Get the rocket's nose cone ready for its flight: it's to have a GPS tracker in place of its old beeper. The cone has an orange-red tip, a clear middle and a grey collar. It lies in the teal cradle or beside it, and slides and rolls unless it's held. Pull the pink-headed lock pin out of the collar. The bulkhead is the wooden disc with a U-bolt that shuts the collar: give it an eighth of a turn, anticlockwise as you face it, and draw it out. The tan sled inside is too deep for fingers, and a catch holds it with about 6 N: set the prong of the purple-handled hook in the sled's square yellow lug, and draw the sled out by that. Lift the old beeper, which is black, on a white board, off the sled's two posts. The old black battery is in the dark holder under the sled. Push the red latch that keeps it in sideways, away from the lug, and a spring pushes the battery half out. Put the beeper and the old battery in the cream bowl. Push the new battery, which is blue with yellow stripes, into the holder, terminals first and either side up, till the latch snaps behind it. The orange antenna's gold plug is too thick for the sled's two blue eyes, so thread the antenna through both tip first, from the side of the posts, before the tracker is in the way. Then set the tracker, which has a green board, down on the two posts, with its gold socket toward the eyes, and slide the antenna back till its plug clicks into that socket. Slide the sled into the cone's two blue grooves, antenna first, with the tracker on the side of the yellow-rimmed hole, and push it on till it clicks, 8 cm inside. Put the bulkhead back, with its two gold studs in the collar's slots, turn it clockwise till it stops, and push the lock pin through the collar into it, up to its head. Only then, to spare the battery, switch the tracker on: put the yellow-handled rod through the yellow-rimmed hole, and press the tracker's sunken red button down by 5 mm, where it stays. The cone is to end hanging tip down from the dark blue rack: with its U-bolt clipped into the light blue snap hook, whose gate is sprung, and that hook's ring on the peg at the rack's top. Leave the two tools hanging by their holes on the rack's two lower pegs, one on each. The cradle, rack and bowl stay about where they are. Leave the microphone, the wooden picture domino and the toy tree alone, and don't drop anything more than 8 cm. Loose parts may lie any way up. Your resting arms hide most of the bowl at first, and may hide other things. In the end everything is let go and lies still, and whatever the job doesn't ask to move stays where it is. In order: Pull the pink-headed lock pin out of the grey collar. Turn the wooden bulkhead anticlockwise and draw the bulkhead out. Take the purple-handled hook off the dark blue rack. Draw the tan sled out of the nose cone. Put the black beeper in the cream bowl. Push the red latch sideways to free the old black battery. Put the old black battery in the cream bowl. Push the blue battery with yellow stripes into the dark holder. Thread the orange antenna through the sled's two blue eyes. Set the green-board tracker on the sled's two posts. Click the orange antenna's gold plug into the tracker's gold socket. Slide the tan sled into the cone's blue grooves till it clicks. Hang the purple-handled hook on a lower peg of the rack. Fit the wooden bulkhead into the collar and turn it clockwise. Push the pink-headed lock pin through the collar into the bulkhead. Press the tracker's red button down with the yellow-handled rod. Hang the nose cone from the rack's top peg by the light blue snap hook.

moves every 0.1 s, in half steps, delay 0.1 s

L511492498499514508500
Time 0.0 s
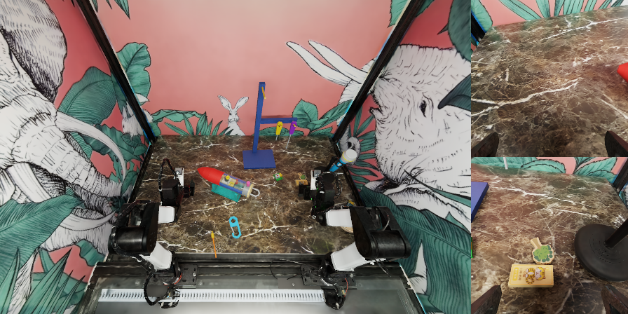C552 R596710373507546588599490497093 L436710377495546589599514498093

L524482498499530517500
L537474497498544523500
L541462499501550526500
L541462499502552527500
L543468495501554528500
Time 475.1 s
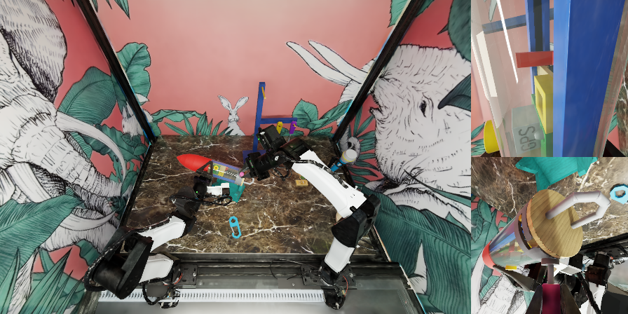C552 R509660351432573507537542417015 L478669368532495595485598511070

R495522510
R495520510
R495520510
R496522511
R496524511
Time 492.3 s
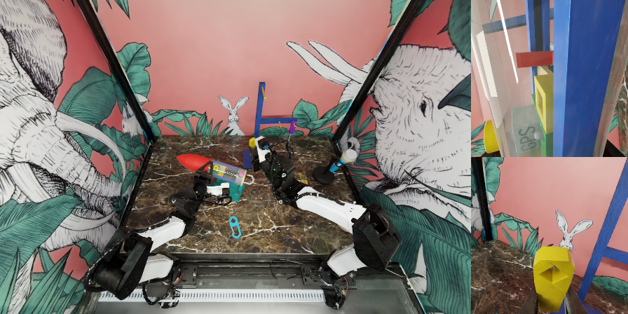C552 R520649379453501588588488547023 L478668368531495595484598511070

R456436437521480506490
R447430429521478506490
R458434439519480507490
R456432440521480506490
R453430440522480507490
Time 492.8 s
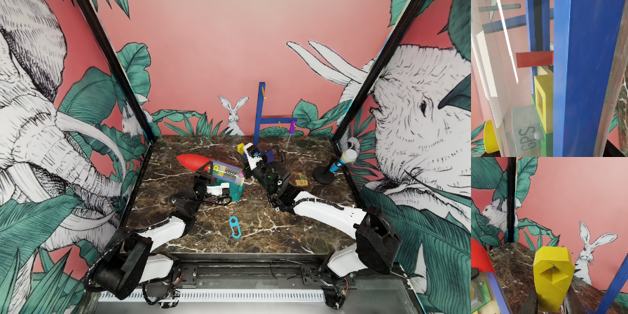C552 R508646370442498581580483557023 L478668368531495595484598511070

R441426432522476507490
R452434441519480507490
R454438444519480507490
R452446444518480506490
R441446435520476504490
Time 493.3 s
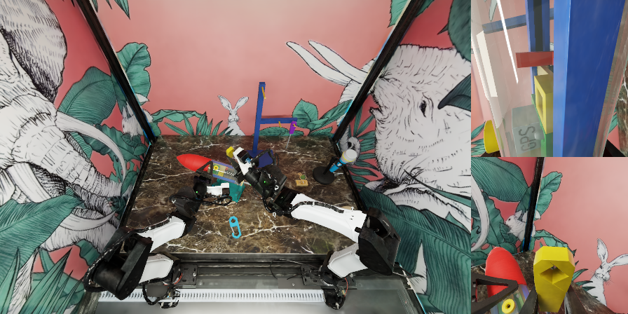C552 R498639360432492573572478565023 L478668368531495595484598511070

R450452442517480504490
R454466450515480505490
R459476459514482504490
R460482463514484504490
R473492475510488505490
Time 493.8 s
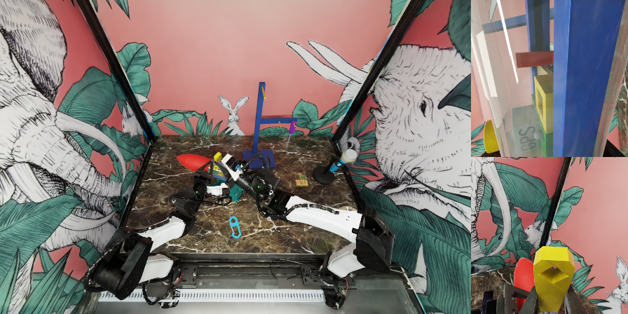C552 R488636352423489563563472572023 L478668368531495595484598511070

R488494489508494506490
R500494500507498508490
R504498502504500507490
R506500500502498506490
R507504502
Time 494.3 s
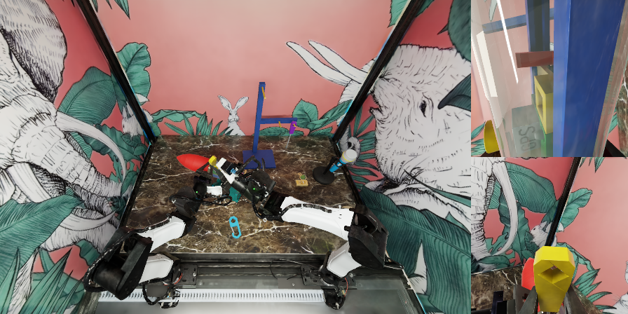C552 R484639351421488560561470574023 L478668368531495595484598511070

R507510505
R505516503500500503490
R506516500
R506510498
R507504496
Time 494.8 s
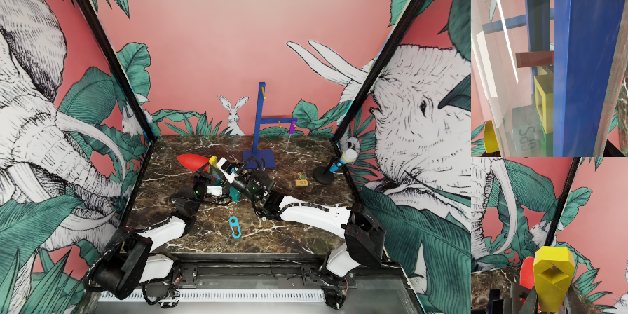C552 R484640352421488560561470574023 L478668368531495595484598511070

R507502496
R507504496
R507504496
R506502498
R505494496
R503492497
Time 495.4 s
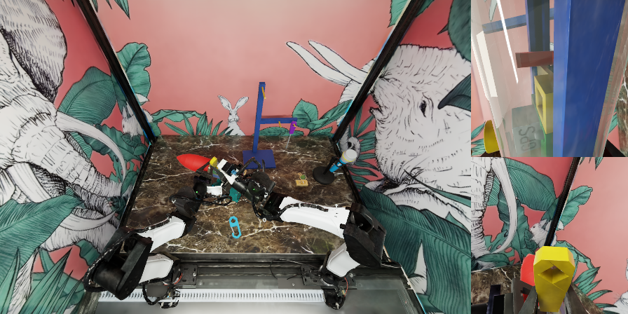C552 R485642352421488560561470574023 L478668368531495595484598511070

R503494497
R503496497
R502496499
R502494499
R502494499
R502494499
R502494499
R502494499
R502494499
R502494499
R502496499
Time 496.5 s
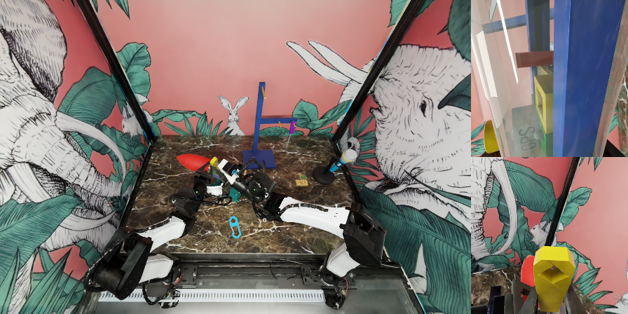C552 R485641352421487560561471574023 L478668368531495595484598511070

hold
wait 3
R498504501506502498490
R498508504510502496490
R500512506512504495490
R499516508513504494490
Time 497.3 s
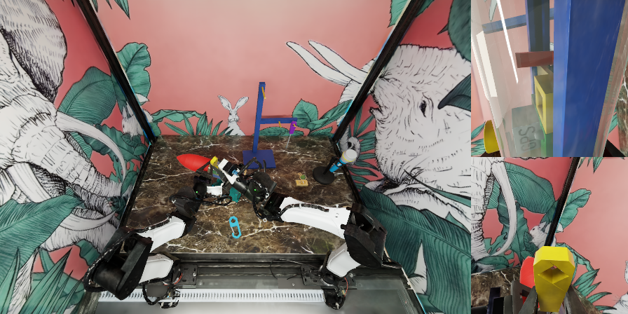C552 R485640352421486560561470573023 L478668368531495595484598511070

R499520508510504494490
R497520508506502495490
R495522507
R494522505
R494522505
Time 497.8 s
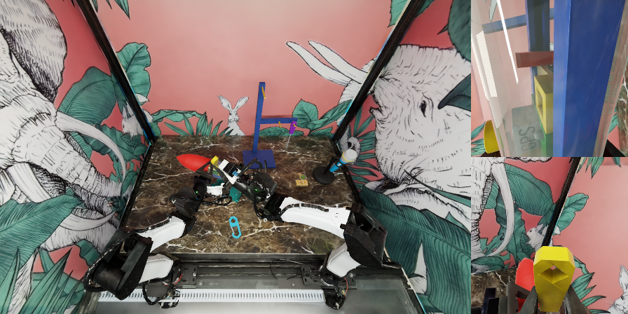C552 R486640352422484560561466571022 L478668368531495595484598511070

R494522505
R494522505
R494520505
R497510503
hold
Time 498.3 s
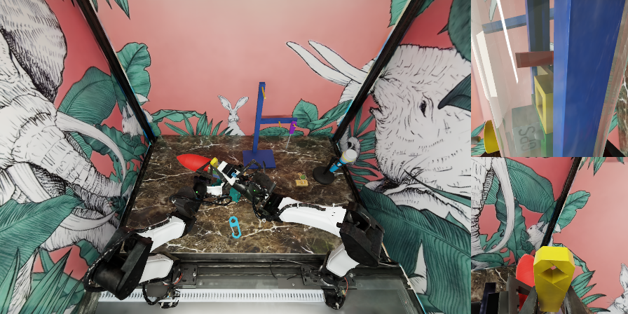C552 R485643352421485560561465571022 L478668368531495595484598511070

hold
hold
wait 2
R501504502501500502490
R498510504503498500490
R498518507
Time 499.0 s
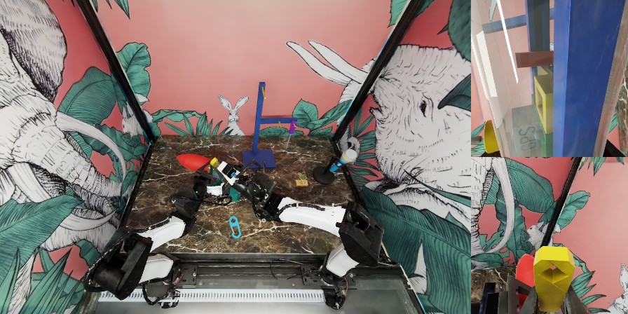C552 R485642353421484560561465571022 L478668368531495595484598511070

R498524510
R497526508
R496530511
R496536514
R496542514496502495490
